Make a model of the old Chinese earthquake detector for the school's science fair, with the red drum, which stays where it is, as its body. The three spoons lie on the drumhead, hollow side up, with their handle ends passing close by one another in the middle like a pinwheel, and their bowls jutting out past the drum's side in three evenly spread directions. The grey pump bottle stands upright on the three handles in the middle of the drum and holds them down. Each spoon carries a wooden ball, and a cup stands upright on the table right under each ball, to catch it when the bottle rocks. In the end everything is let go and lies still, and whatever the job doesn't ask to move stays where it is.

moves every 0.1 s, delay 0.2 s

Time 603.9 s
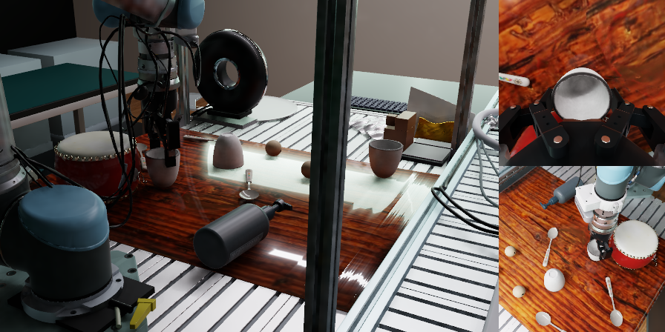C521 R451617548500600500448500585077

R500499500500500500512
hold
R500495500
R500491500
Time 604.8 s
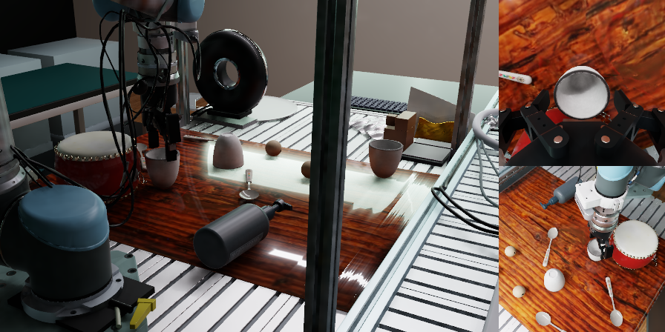C521 R451613548500600500448500585090

R500482500500507500500
R501489500501504500500
R501494500
R501497500
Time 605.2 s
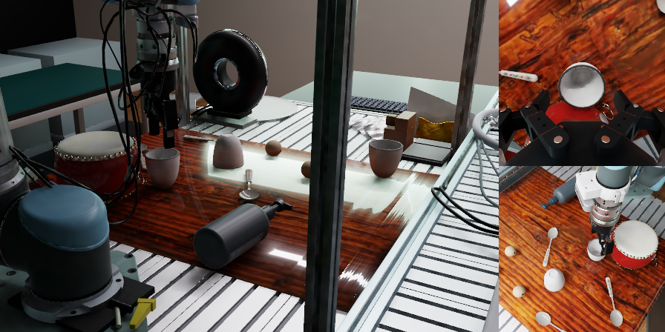C521 R451606548500600500454500589090

hold
hold
hold
hold
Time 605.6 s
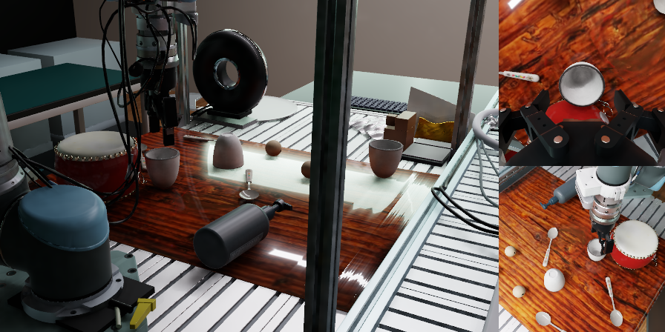C521 R451605548500600500455500589090

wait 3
R504499504
R519496514499502500500
R541491528499505500500
R570486543499509500500
R601483555500512500500
R632484561500515500500
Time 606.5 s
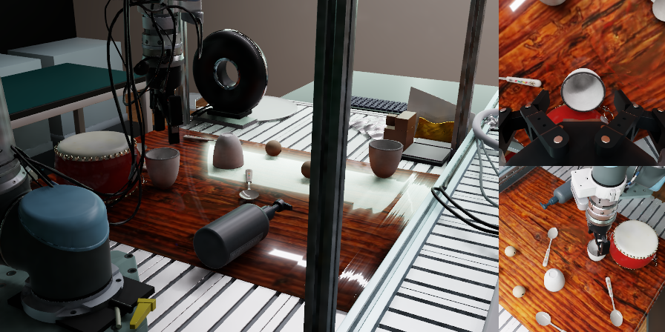C521 R457604552500600500457500590090

R610488548500513500500
R630492545500514500500
R597496530500511500500
R622499528500513500500
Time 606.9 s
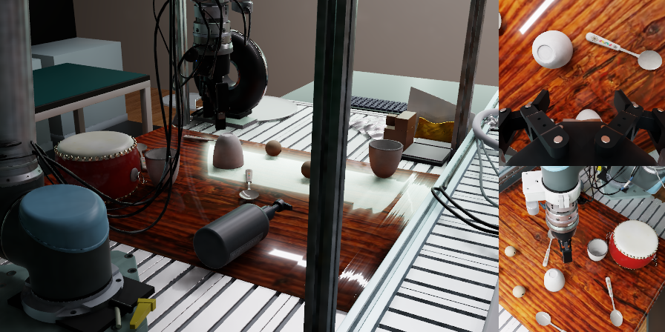C521 R485600565500600500467500595090

R645505522500515500500
R621505516500512500500
R640511508500514500500
R603510503499510500500
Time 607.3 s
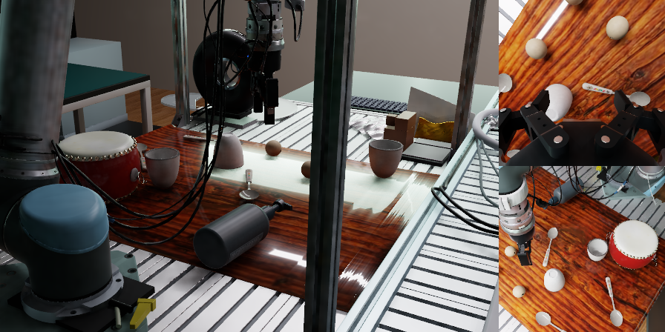C521 R515600571500600500478500598090

R618515495499511500500
R626519486499512500500
R602516486500510500500
R602519480500510500500
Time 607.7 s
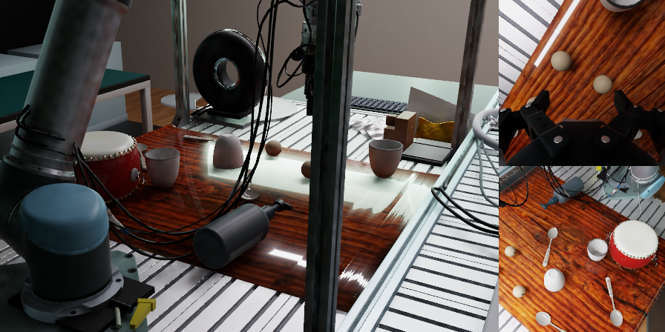C521 R543603571500600500487500599090

R590519479500509501500
R573516481500507501500
R552512485500505501500
R531507491500503500500
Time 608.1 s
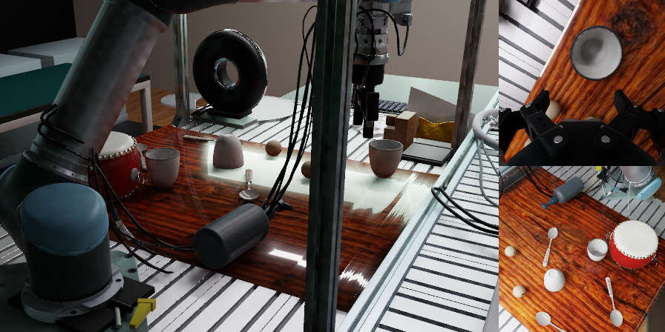C521 R567608565500600500495500600090

R516504495
R508502498
R504501499
R503500500
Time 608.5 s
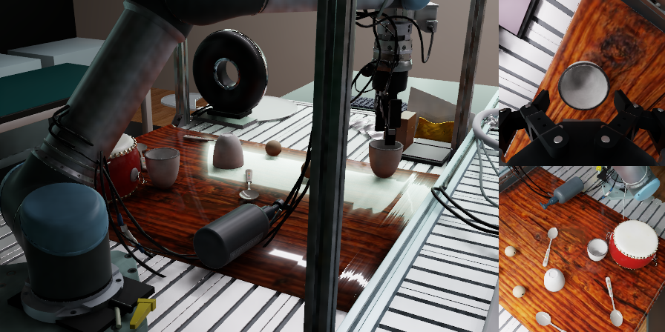C521 R574609563500600500498500600090

R502500500
hold
hold
hold
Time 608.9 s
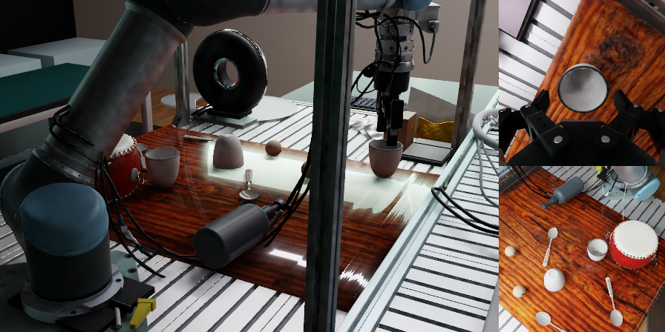C521 R575610563500600500498500600090

hold
R499503500
R499506499
R499508499
R499510499
R500510499
R500508499
R500508500
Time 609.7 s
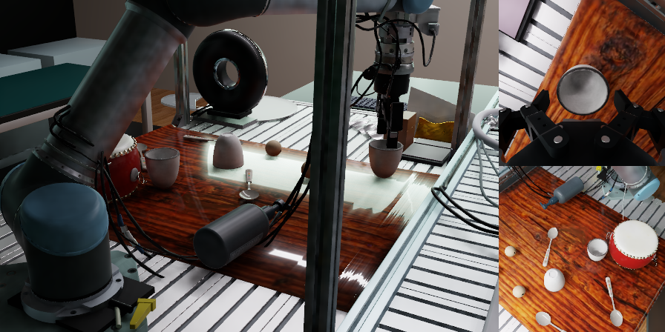C521 R575611563500600500498500600090

R500507500
R500507500
R500507500
R499507500
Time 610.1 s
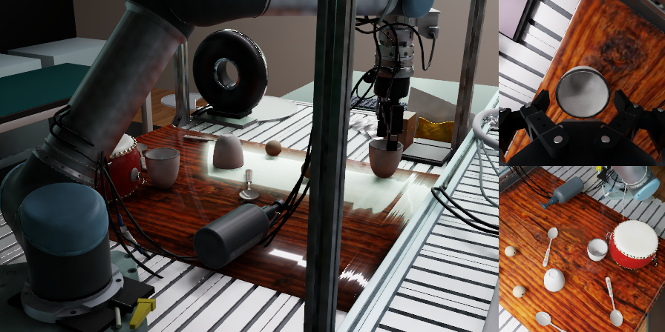C521 R575613563500600500498500600090

R499506499
R499506499
R499506499
R499505500
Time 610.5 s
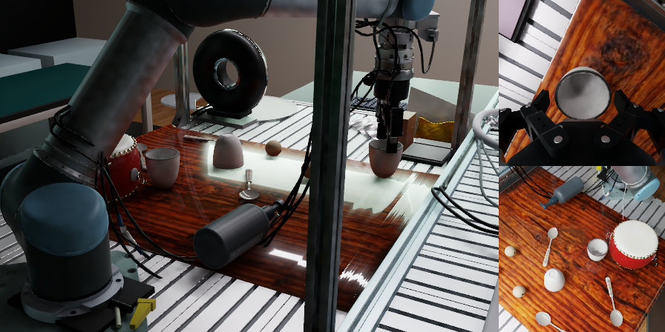C521 R575614563500600500498500600090

R500505500
R500505500
R500505500
R499505500
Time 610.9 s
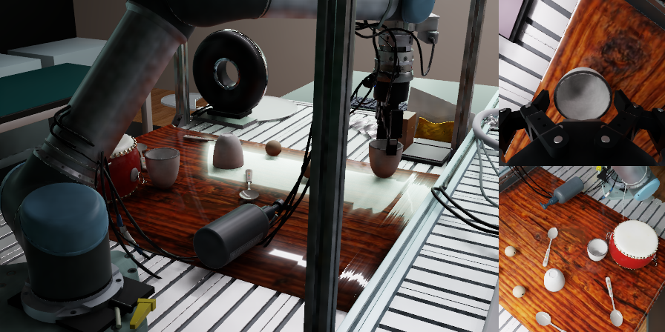C521 R575615563500600500498500600090

R499505500
R499505499
R499504499
R499503500
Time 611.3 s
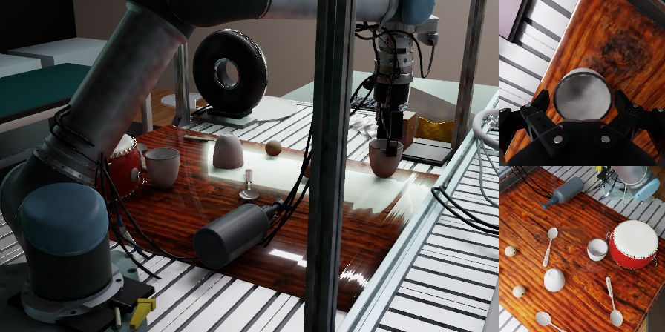C521 R575616563500600500498500600090

R499502500500500500460
R500501500500500500460
R500501500500500500460
hold
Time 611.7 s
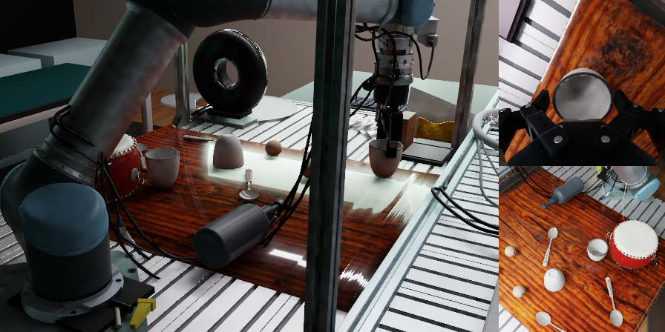C521 R575617563500600500498500600090

R499500500500500500460
R499500500500500501460
R499496500500500501460
R499491500
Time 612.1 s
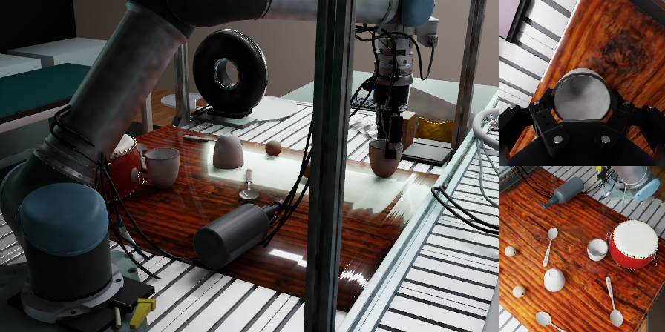C521 R575617563500600500498500600078

R498483505500494500490
R497475510500487500490
R491468523500479500490
R485462536500473500490
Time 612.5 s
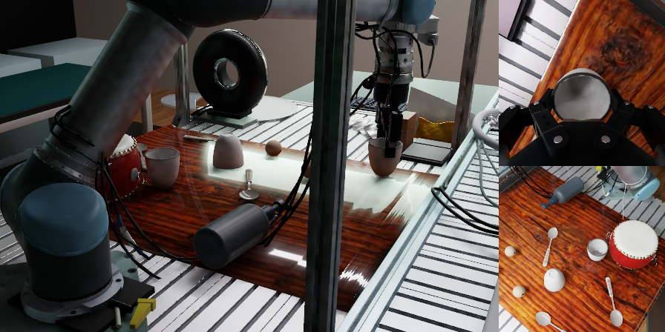C521 R575614563500600500496500600078

R481459546500469500490
R478458552500467500490
R482468542500474500490
R487478529500482500490
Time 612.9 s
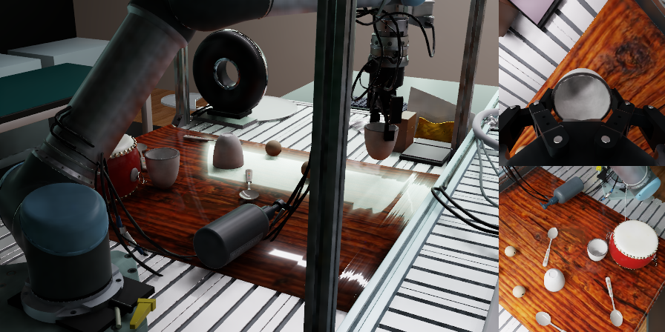C521 R572606572500600500473500596078

R492487517500490500490
R495493509500495500490
R497496505
R498498502
